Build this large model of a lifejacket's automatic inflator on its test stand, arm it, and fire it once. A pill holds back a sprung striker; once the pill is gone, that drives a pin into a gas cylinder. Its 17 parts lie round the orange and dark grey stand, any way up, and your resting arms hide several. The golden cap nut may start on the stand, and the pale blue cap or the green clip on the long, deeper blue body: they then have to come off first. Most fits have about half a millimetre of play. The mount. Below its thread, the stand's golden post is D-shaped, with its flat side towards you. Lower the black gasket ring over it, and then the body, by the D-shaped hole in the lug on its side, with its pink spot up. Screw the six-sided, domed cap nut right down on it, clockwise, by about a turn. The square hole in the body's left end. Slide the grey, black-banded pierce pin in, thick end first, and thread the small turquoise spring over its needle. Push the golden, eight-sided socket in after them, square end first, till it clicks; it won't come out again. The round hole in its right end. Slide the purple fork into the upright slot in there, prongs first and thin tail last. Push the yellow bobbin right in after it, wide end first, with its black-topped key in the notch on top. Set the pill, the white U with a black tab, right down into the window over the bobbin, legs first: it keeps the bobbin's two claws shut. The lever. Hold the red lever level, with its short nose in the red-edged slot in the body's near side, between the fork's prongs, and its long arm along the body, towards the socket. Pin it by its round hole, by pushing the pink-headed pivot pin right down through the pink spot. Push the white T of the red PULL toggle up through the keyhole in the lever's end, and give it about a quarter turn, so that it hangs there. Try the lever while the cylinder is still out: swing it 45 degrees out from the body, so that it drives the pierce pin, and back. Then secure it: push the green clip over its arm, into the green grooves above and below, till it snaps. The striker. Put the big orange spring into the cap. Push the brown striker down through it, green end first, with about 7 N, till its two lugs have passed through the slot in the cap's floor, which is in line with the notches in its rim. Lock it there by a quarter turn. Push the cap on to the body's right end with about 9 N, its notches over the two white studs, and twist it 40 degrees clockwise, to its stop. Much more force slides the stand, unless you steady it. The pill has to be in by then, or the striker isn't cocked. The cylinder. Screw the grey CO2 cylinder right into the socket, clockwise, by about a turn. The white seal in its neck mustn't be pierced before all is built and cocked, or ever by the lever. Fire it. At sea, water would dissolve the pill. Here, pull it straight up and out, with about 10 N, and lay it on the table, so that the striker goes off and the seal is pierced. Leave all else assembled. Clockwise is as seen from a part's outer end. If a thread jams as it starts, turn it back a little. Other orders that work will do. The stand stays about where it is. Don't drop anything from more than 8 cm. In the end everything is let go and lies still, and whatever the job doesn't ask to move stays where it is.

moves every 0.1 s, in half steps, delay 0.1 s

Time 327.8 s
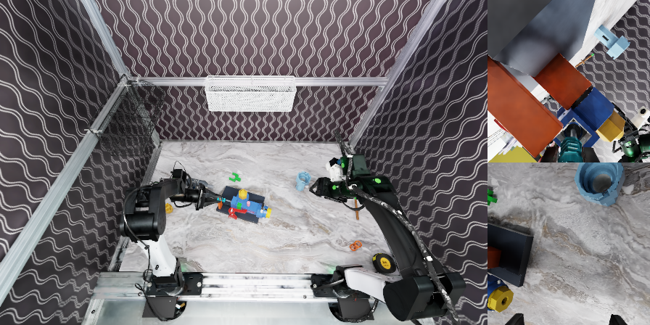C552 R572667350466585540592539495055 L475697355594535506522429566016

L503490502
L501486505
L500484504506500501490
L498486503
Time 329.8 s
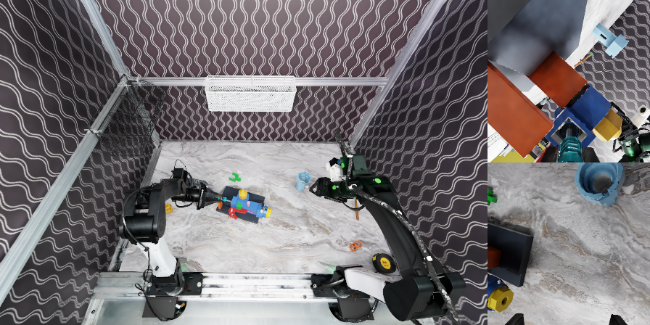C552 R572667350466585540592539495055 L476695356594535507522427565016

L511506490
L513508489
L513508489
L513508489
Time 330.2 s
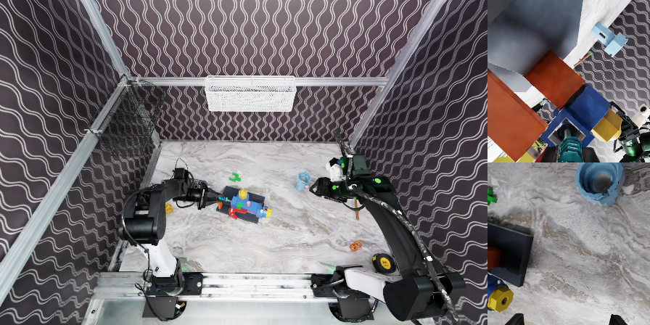C552 R572667350466585540592539495055 L477695355594534507522427564016

L513508489
L512508491
L512510491
L514510492
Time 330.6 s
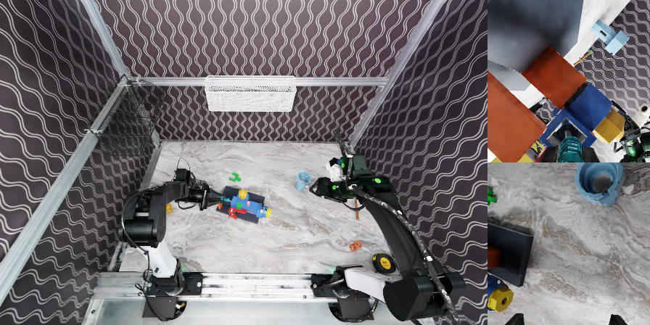C552 R572667350466585540592539495055 L479695354594534506522427564016

L514510492498498503490
L514510492
L511508493
L510510494
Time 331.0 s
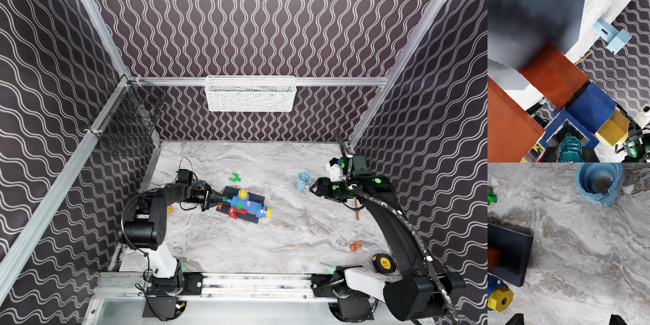C552 R572667350466585540592539495055 L481695353594534506523427564016

L512510495
L513508494
L513508494
L513508494
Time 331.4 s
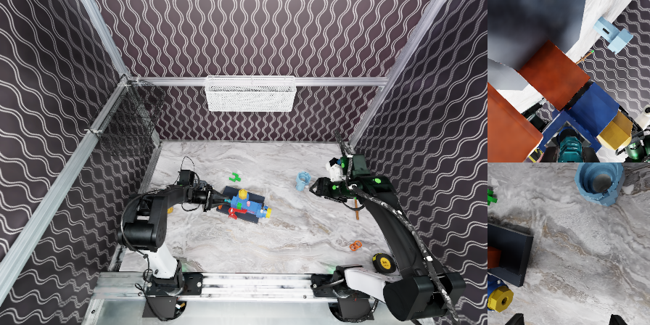C552 R572667350466585540592539495055 L483695353594535506523427565016

L512508495
L513506494498500499490
L512506495
L509506496
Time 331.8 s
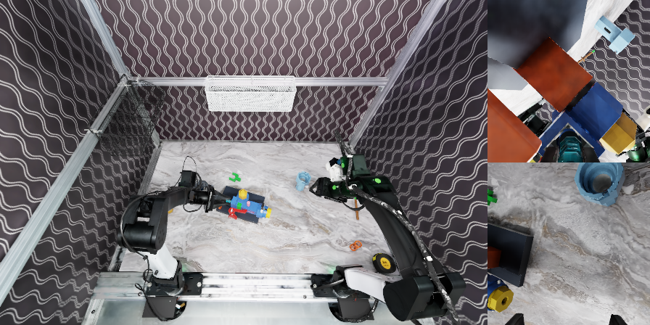C552 R572667350466585540592539495055 L485695352594535506523428565016

L508506495
L505506496
L505506496
L505506496
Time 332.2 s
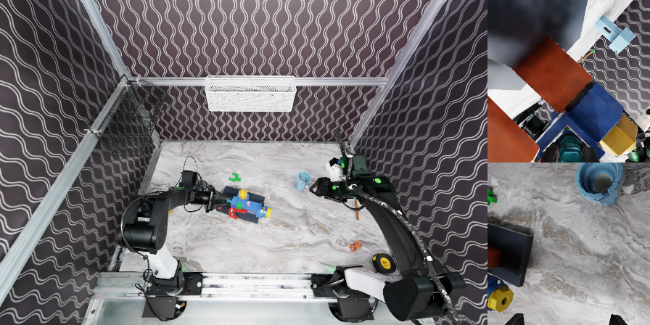C552 R572667350466585540592539495055 L485695352594535506523428566016

L503506495
L502504497
hold
hold
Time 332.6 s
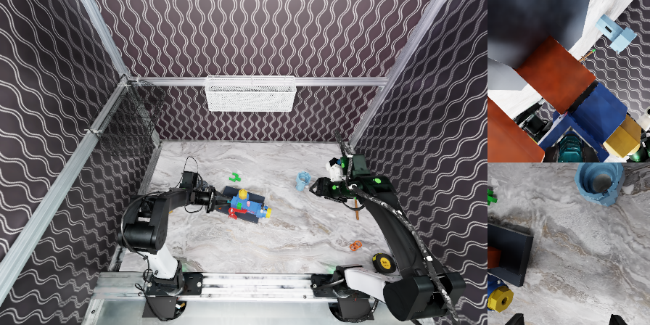C552 R572667350466585540592539495055 L486696352594534506522428565016

hold
hold
L500502500497500501514
L500502500497500501512
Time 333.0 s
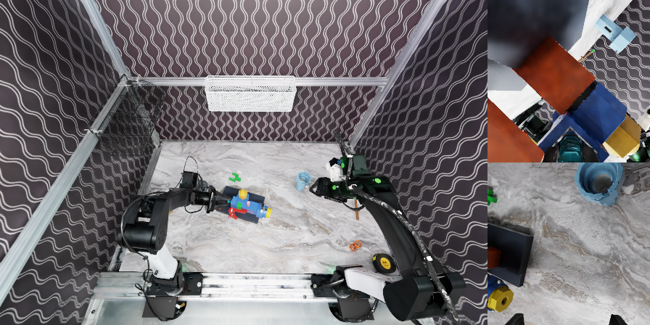C552 R572667350466585540592539495055 L486696352594534506522428565016

L487496499497498501510
L472492500
L461488500
L452484502
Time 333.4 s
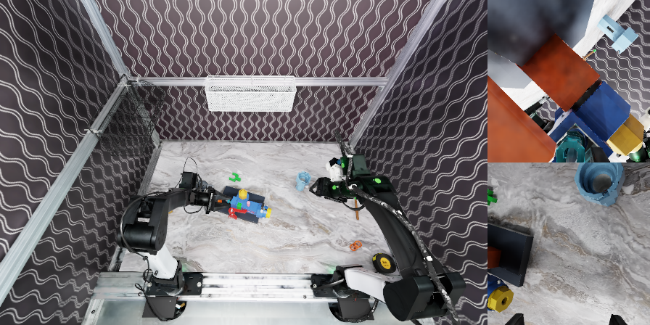C552 R572667350466585540592539495055 L483696351593535506522429567027

L450486498507498511505
L452494491510498522505
L451504485514494536508
L447510492518492545506
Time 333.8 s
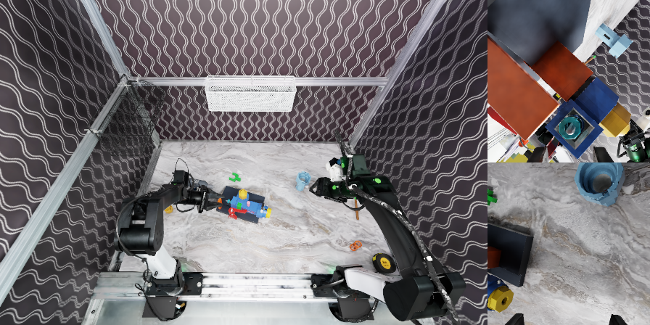C552 R572667350466585540592539495055 L476694351590542510526427564034

L441520493516490551509
L437532493514488555506
L436538490511486555508
L434540489511486555506
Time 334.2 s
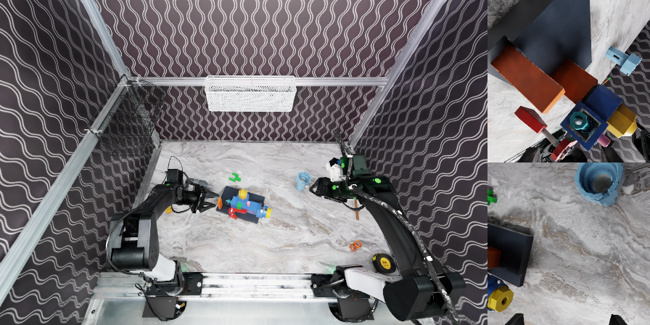C552 R572667350466585540592539495055 L470693351580557520538427557043

L433536491513486556500
L432536493513486556500
L430534496515486557500
L429534498515486557500
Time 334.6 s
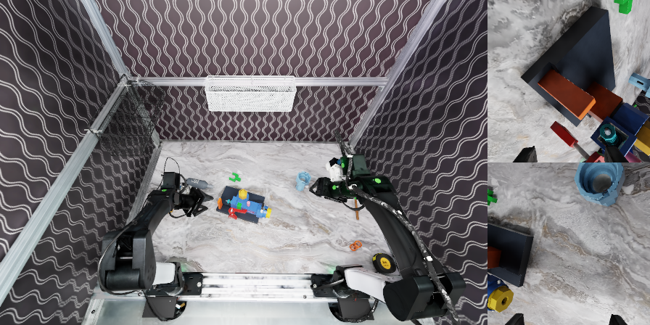C552 R572667350466585540592539495055 L461697349560574531553434553047

L426530500517486558500
L426526503518486560500
L427522506520486561500
L428522509521486559500
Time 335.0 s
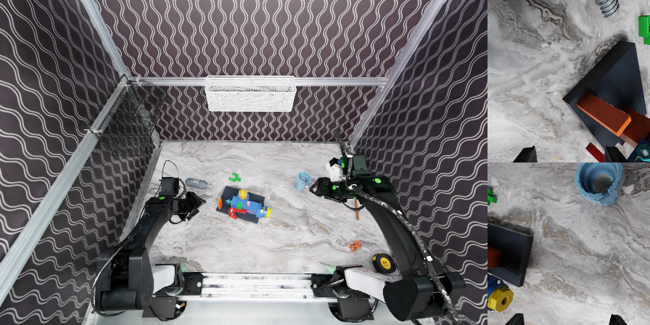C552 R572667350466585540592539495055 L453700347538583541565445553047

L424520511521486559500
L421516512523484560500
L422512514525484561500
L422506514525484561500
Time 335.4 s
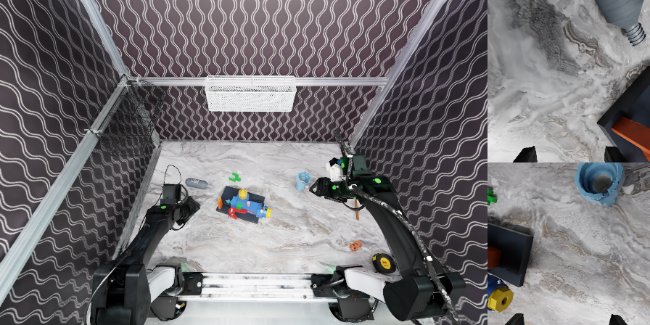C552 R572667350466585540592539495055 L445703346515586549574458552047

L421504516525484561500
L418500517526484562500
L418498517526484562500
L418494517529482561500
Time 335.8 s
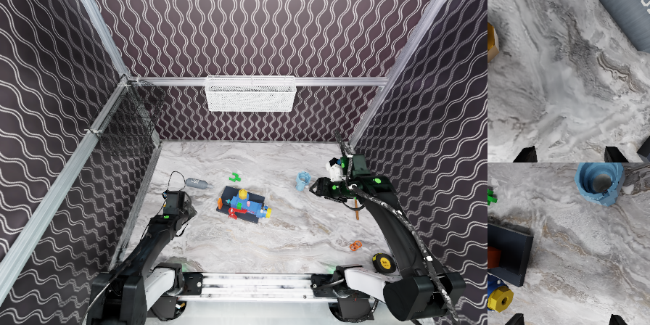C552 R572667350466585540592539495055 L436707345491582557581473553047

L420490518529482561500
L424484518530482559500
L438478519525484547500
L444472520524486542500
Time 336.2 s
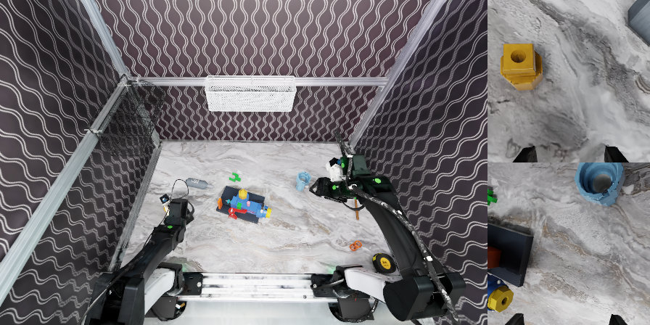C552 R572667350466585540592539495055 L428709344470572563583487554047

L449472519523486539500
L454480515518488536500
L459484511516488532500
L461482512515488530500
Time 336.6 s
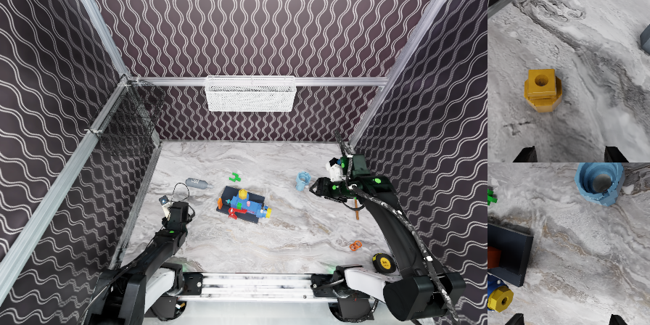C552 R572667350466585540592539495055 L423709345460563566583494556047

L463480511514490527500
L464482509513488526500
L464482507513488526500
L466482506510488522500
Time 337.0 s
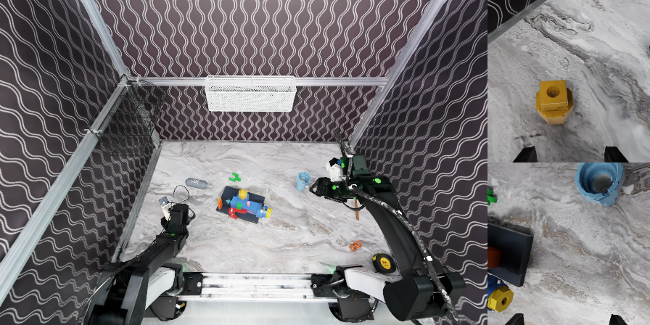C552 R572667350466585540592539495055 L421709345454557568582498557047

L472482504510490518500
L477480507508490514500
L479484504506490513500
L480488502503492511500
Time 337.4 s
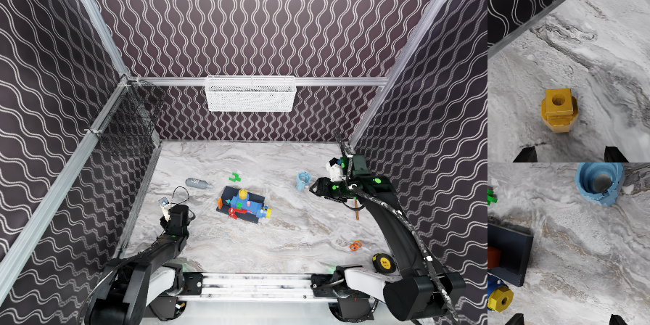C552 R572667350466585540592539495055 L420708346452554569582500557047

L480488502504492509500
L486490501502492508500
L488494500501494505500
L493496500
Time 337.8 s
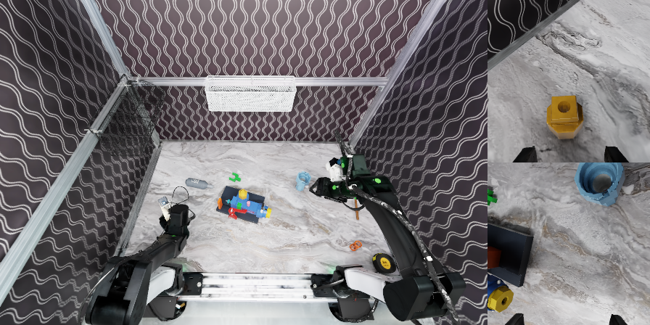C552 R572667350466585540592539495055 L418707346448551568580502560047

L497496501
hold
hold
hold
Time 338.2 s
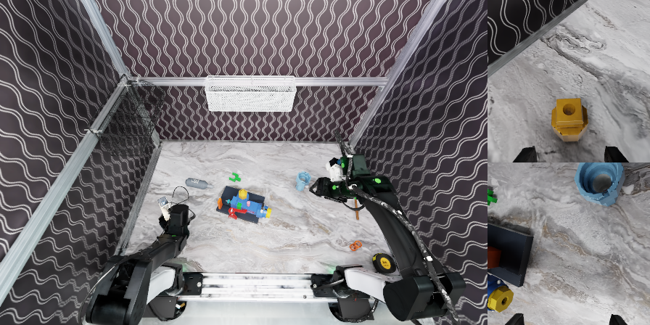C552 R572667350466585540592539495055 L417707346447550568580503560047

L494504510
L486512520
L483518529500500500500
L488514537
L498498538509504496500
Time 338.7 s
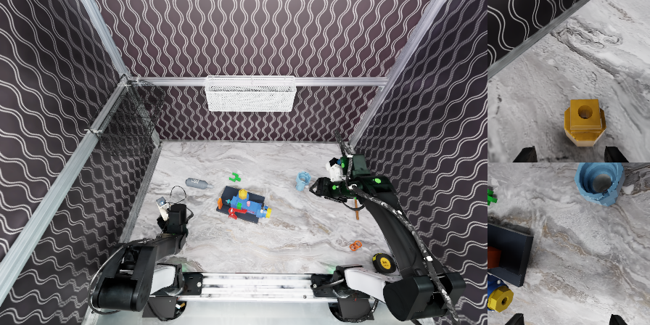C552 R572667350466585540592539495055 L413711346443553564577507563047

L501490542514506496500
L502490540512506495500
L499498534509506496500
L502498529506508497500
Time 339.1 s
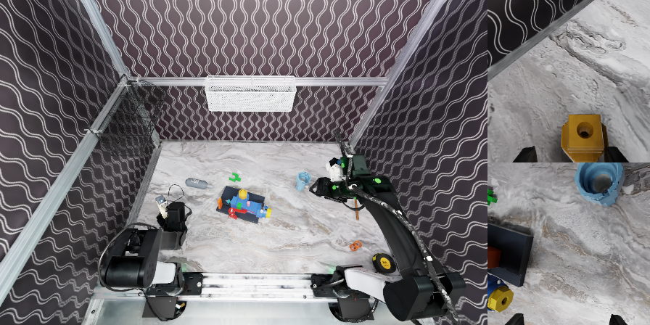C552 R572667350466585540592539495055 L411712350443551564577506564047

L503498530506508497500
L503498530506508497500
L502500532505508496500
L503500527505506496500
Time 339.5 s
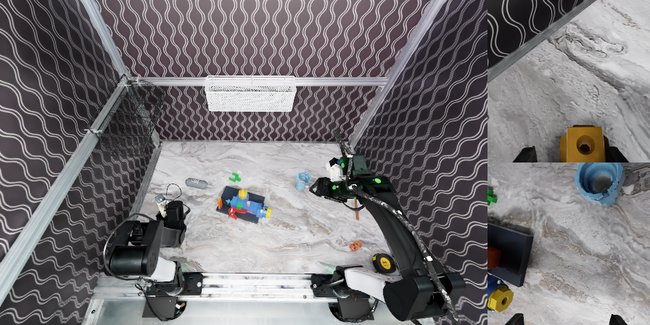C552 R572667350466585540592539495055 L410713352443551565577505564047

L506500522505508496500
L510500515505508496500
L509498512502508497500
L510500511502506497500
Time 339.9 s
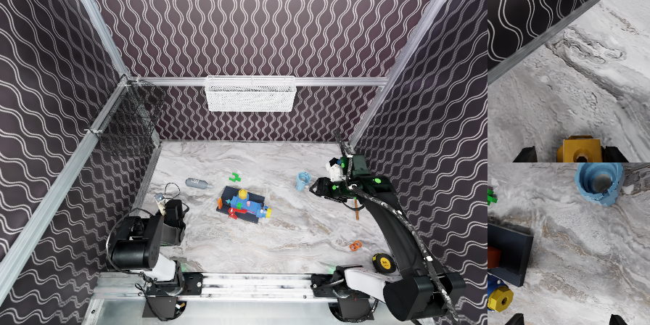C552 R572667350466585540592539495055 L409713353443550566577504563047

L511500509502506497500
L509500508
L508500507
L504500505
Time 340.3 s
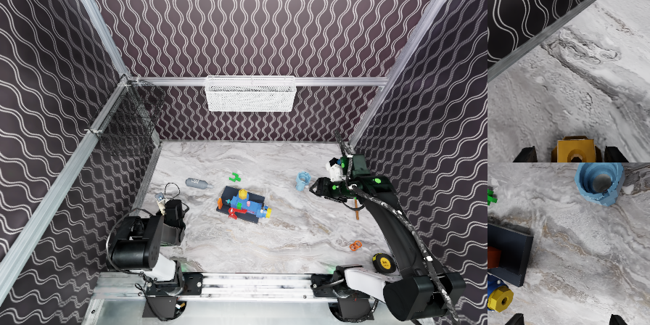C552 R572667350466585540592539495055 L410713354445550567578503562047

hold
hold
hold
hold
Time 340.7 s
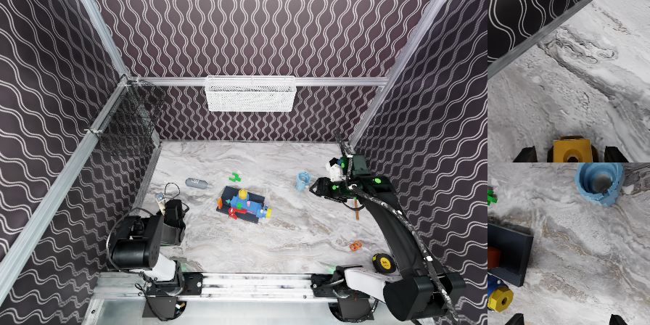C552 R572667350466585540592539495055 L410713354446550567579502561047

L499500502500500500460
L500500500500500500460
L500500500500500500473
L498500499500500500477
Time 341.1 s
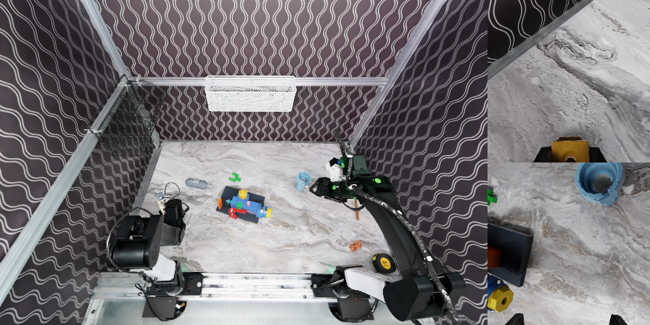C552 R572667350466585540592539495055 L411713355446550568579502561024

L498500499500498500477
L501500498498500499477
L501486498
L498472499
L505458499497502501490
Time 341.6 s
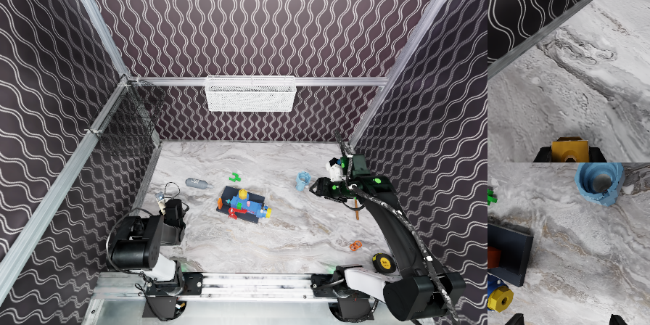C552 R572667350466585540592539495055 L411712355446550568579502561024

L514456496493504500490
L515476490478510501490
L514494485466516503490
L516508481453522505490
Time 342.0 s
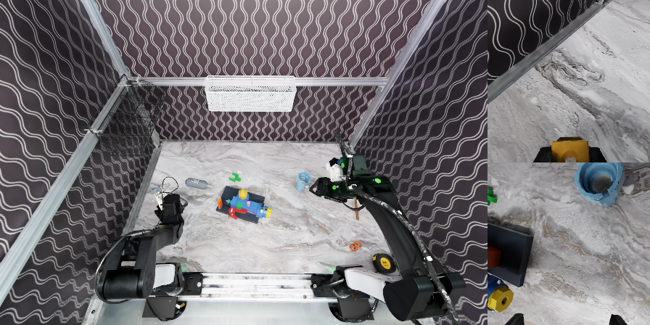C552 R572667350466585540592539495055 L412702357448550569581503559024

L519514479448528506490
L522512478446530505490
L523512476446532505490
L526514476446532505490
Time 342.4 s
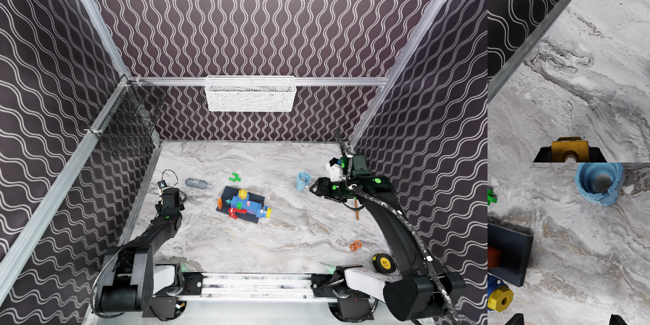C552 R572667350466585540592539495055 L415702357456563564588516545024

L529512475446534505490
L530514473446534505490
L528516472443534506490
L527522470443534506490
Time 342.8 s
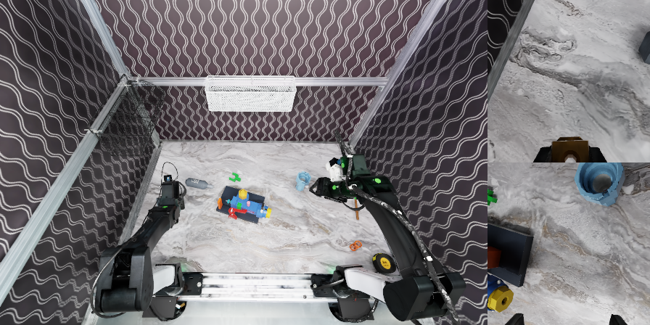C552 R572667350466585540592539495055 L418700357463574555593526527024

L528522468441534505490
L529520466443534506490
L529516466443534506490
L528516463443534506490
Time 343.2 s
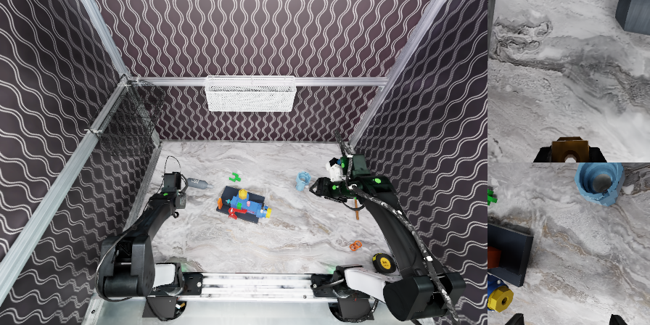C552 R572667350466585540592539495055 L422701357468585542594533505024

L527516462443534506490
L526518460443534506490
L525518457441534505490
L524516456441532505490
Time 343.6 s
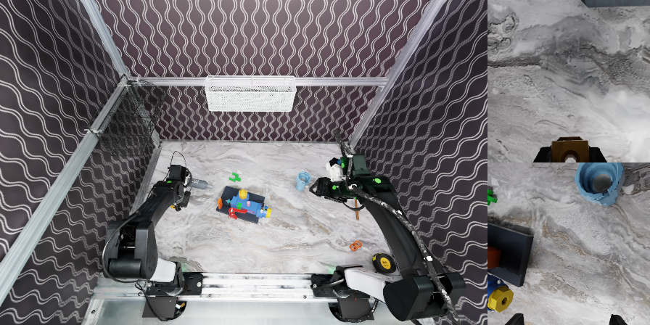C552 R572667350466585540592539495055 L425702357471591529593534485024

L524514456441532505490
L522514455441532505490
L521514452440532507490
L520514449440532507490
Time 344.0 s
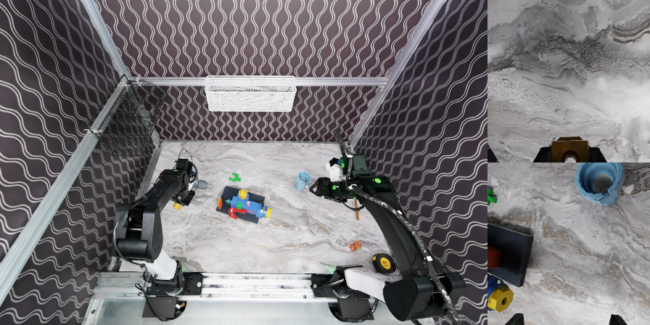C552 R572667350466585540592539495055 L429704357472595511587530461024

L520512447440532507490
L519510448440532507490
L515510446438532507490
L515510446437532509490
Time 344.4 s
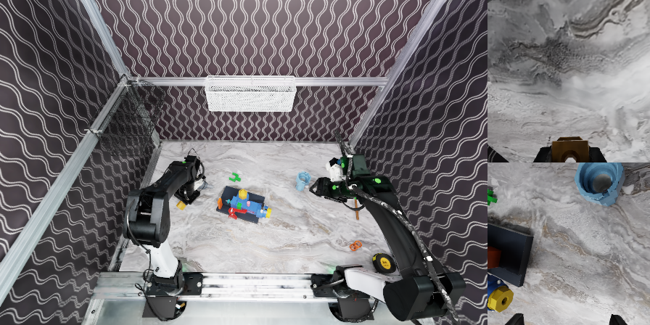C552 R572667350466585540592539495055 L434706357471596496578522442024

L512508444437532509490
L509506441436532511490
L507504441436532511490
L498506443447524511490
